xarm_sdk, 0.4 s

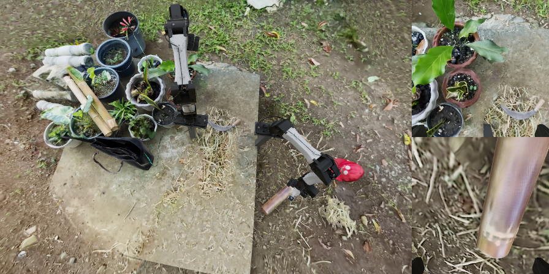R -311 -536 181, -24 -18 -95, 54 79 -28, 94. L 274 296 800, 47 -1 -88, -1 -100 0, 95. Camera -410 110 1578, 28 3 -96, 13 -99 1
right.set_servo_cartesian([-310.8, -536.2, 181.5, -163.4, -5.5, 144.3])
right.set_gripper_position(847)
left.set_servo_cartesian([274.4, 295.5, 799.8, 179.7, -28.3, -0.4])
left.set_gripper_position(850)

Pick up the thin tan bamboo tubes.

right.set_servo_cartesian([-288.5, -586.3, 227.0, -161.3, -4.3, 150.9])
right.set_gripper_position(849)
left.set_servo_cartesian([274.4, 295.5, 799.9, 179.7, -28.3, -0.4])
